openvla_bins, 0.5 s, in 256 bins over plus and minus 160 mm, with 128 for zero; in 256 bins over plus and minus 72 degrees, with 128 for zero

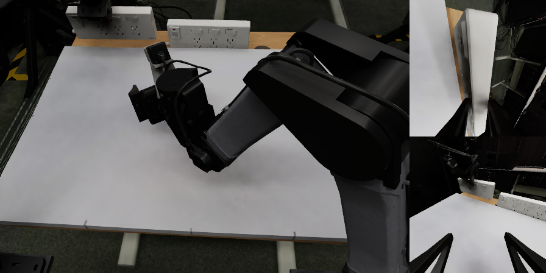R -97 -115 635, -42 -58 69, 89 -39 22, 91. L -244 -313 764, 6 3 100, 3 -100 3, 33. Camera 552, -4 -57 -82

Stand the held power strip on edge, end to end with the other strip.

128 128 128 128 128 128 255 135 134 147 126 128 127 0
